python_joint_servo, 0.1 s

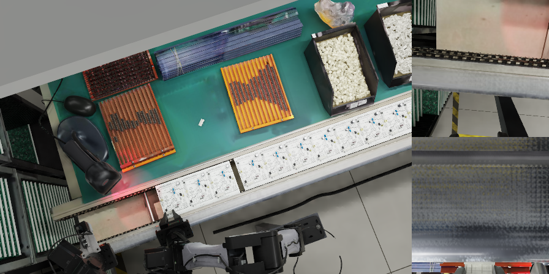R joints 78 113 62 -25 43 -107, 184 104 21, 69 0 -72, -1 100 0, 23. L joints 36 58 42 -65 5 30, 142 320 104, 17 2 -99, 9 -100 0, 30. Camera 149 -5 1337, 18 -6 -98, -33 -94 0
right.servo_j([1.359, 1.981, 1.077, -0.442, 0.755, -1.876])
right.gripper.move(0.023)
left.servo_j([0.620, 1.005, 0.731, -1.136, 0.094, 0.528])
left.gripper.move(0.030)

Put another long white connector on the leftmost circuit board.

right.servo_j([1.358, 1.986, 1.073, -0.432, 0.752, -1.875])
right.gripper.move(0.018)
